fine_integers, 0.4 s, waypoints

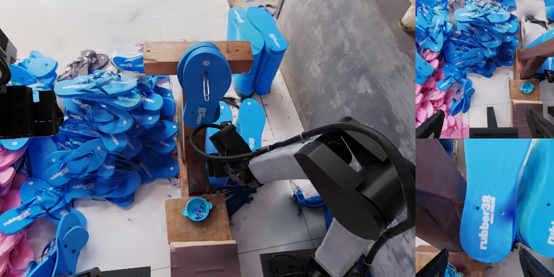R 319 -79 224, 47 6 -88, 10 -100 -2, 80. L 271 285 579, 45 0 -89, 1 -100 1, 92. Camera 23 41 951, 46 -9 -88, -10 -99 5
31915,-7851,22432,-30006,-1367,-7579,7994,27071,28510,57947,30529,242,7279,9156

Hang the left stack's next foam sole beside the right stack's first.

32893,-8206,20711,-29899,-1506,-7674,7968,27070,28513,57954,30528,241,7284,9180
